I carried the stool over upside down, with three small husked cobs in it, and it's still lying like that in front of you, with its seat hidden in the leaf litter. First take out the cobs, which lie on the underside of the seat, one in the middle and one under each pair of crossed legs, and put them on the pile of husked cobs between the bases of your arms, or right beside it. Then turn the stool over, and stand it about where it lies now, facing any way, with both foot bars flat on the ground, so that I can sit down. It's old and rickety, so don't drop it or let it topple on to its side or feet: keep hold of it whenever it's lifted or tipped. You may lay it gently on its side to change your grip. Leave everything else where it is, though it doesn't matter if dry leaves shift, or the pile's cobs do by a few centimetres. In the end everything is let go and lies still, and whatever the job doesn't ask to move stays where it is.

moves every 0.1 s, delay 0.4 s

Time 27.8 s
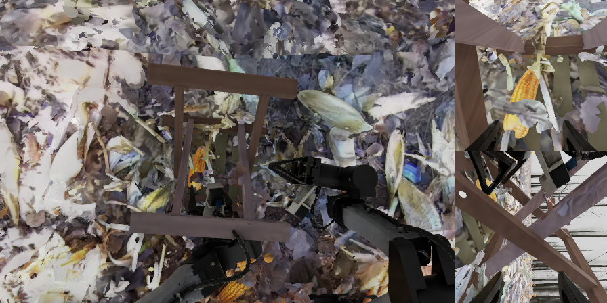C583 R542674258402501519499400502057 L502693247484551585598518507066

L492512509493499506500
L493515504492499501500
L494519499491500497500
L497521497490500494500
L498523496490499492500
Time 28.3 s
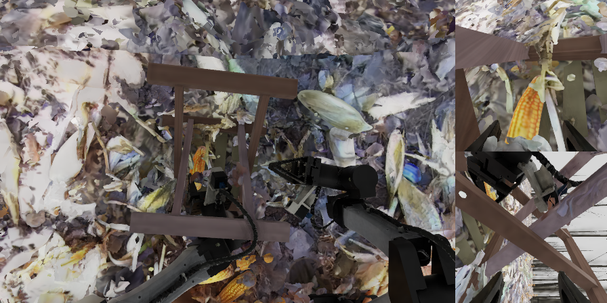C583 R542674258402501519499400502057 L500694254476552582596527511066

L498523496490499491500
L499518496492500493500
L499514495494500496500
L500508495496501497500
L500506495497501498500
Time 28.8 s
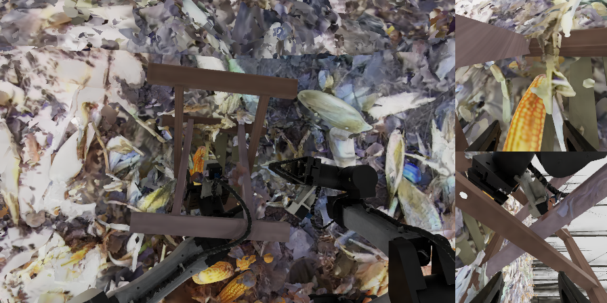C583 R542674258402501519499400502057 L498699256477559577597524511066

L500505495497501499500
L500504495497501499500
L500503495
L500503495
L500503496
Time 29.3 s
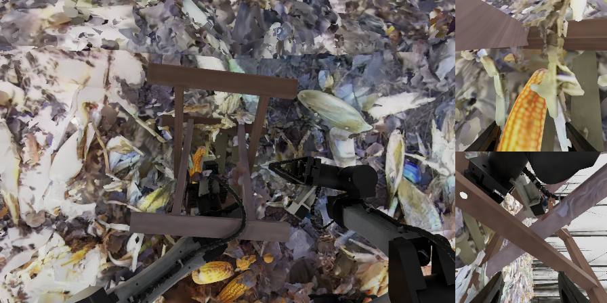C583 R542674258402501519499400502057 L498702256479563575597520511066

L500503496
L500502496
L500502496
L500501497
L500501498
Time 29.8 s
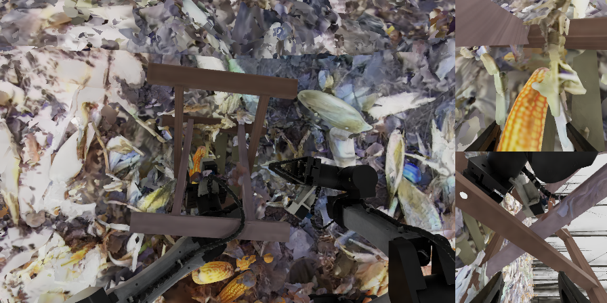C583 R542674258402501519499400502057 L498702256479563575598519511066

hold
hold
hold
L499501499500500501460
L499501499500500501460
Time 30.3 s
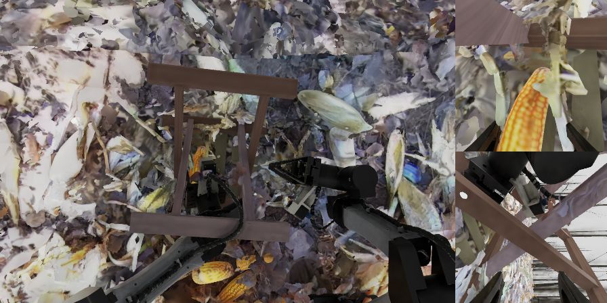C583 R542674258402501519499400502057 L498702256480564574598518511066

L498500500501500502460
L497499501501500502460
L497499501501500502460
L497499501501499502460
L503495502505503498490
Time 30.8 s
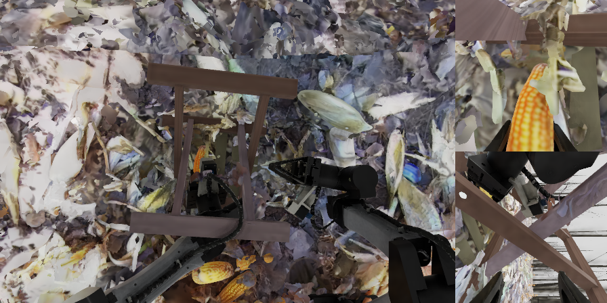C583 R542674258402501519499400502057 L498703256481565573598517510041

L507491504508507494490
L513486506512511490490
L520481508515513486490
L524469510521511487490
L525457509526509488490
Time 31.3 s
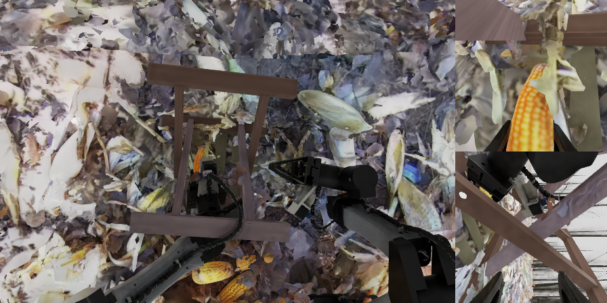C583 R542674258402501519499400502057 L498703255482565574598517509041

L523445505531506491490
L522434501534504491490
L521436490528504490490
L519440483522503488490
L514444475516502486490
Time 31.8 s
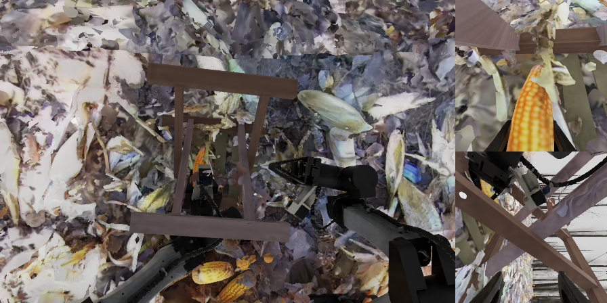C583 R542674258402501519499400502057 L499701255496554584599510498041

L512450468511502485490
L510460447506506487490
L507467434503508488490
L499471429500516491490
L495473428498523494490
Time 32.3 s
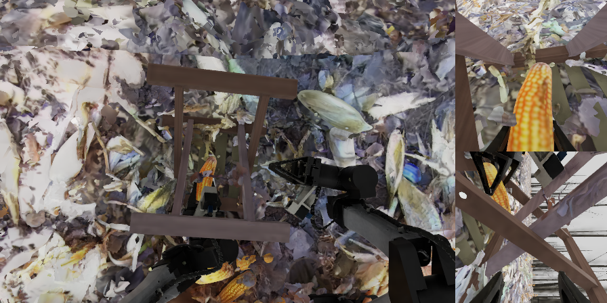C583 R542674258402501519499400502057 L501693247505538592598513489040

L493475435497532497490
L500475441496539498490
L505475448496544499490
L509475450496547500490
L511475449497550500490
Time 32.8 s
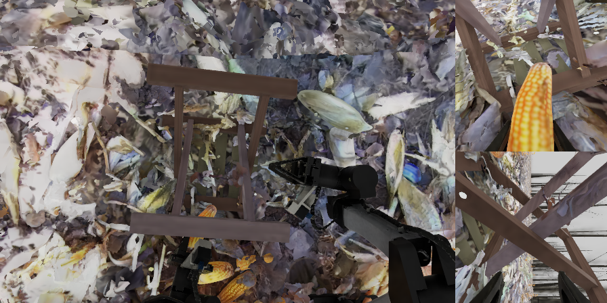C583 R542674258402501519499400502057 L497691216526544586592517464040

L511477447497552501490
L508482445496553503490
L504489443496553505490
L504506449497543503490
L505522454498533501490
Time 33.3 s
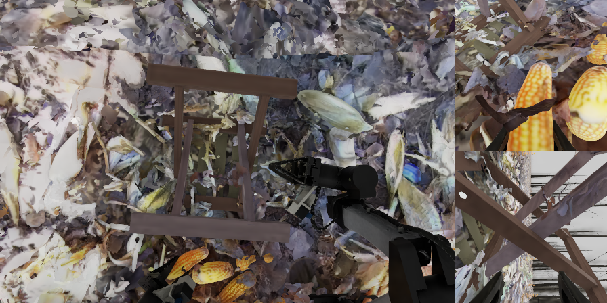C583 R542674258402501519499400502057 L488691196558559557557520420040

L509525467499521497490
L517517479501512492490
L527499491502506486490
L527495497502503485490
L520496498501502489490
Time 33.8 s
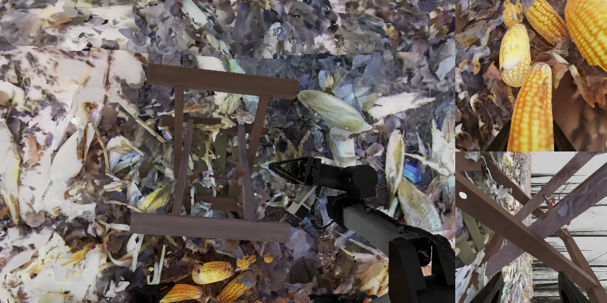C583 R542674258402501519499400502057 L482699178566573517506517402040

L500500500500500500490
L500500500
L495500500
L498501500
hold
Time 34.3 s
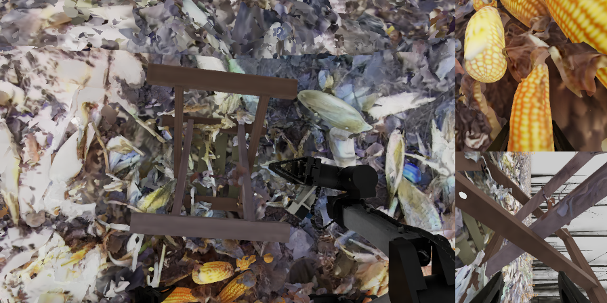C583 R542674258402501519499400502057 L483704174569571513501517401039

hold
L500501501500500500519
L500501500500500500519
L500501500500500500518
L500502499
L500502499
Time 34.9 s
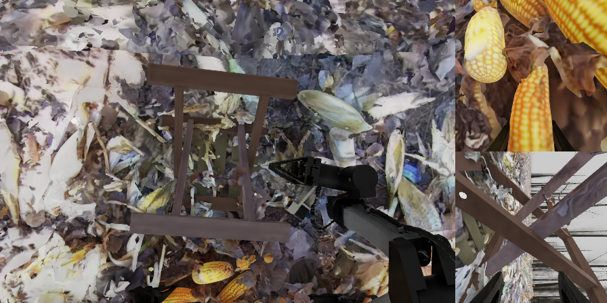C583 R542674258402501519499400502057 L483704174569572513500517401039

L500502499
L497488498
L494474498
L488452507502502498500
L489432518506504492500
L488434542513509485500
L484448559519513483500
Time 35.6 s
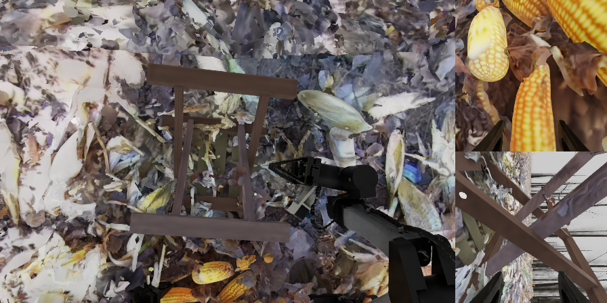C583 R542674258402501519499400502057 L481704175567573513501517402057

L480465567524518483500
L480471564527524482500
L487465562532529478500
L493456564537532474500
L501450569545533472500
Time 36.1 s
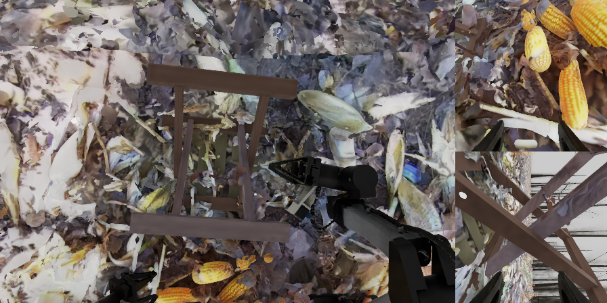C583 R542674258402501519499400502057 L471687190572567520502526403057

L506442578553532471500
L510445582562530473500
L510450583566527475500
L511456581569524478500
L511459581571521480500
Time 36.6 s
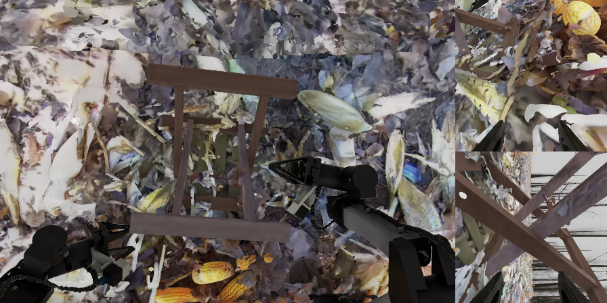C583 R542674258402501519499400502057 L459687217584552517491544411057

L517462571566519482500
L522466561560518484500
L526469537545515488500
L528474518532513491500
L520477502521509494500
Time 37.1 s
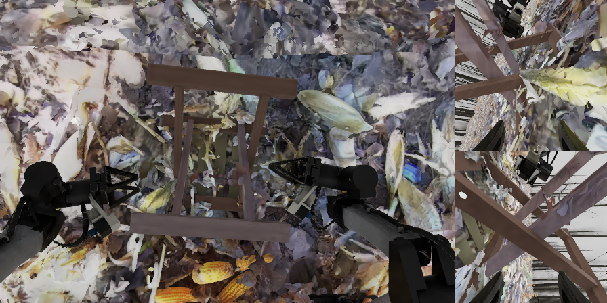C583 R542674258402501519499400502057 L463683251597519515490588453057

L513481498515507496500
L504485500511503497500
L501487502510502497500
L500487503510502497500
L500487503510502497500
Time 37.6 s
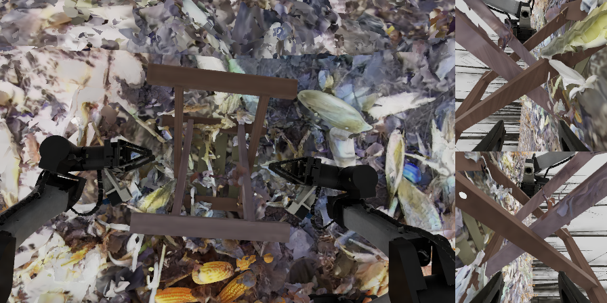C583 R542674258402501519499400502057 L472679263600505505496599488057

L500489503508501497500
L500492502506500498500
L499496501503500499500
L499498501
hold
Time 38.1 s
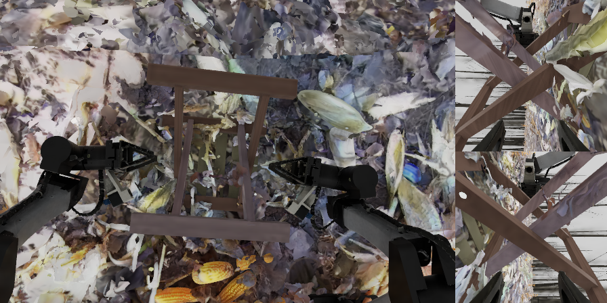C583 R542674258402501519499400502057 L472677263600503503497600493057

hold
hold
hold
R489502502502496500537 L511503501501504500536
R477504503504491500537 L522505500504508500536
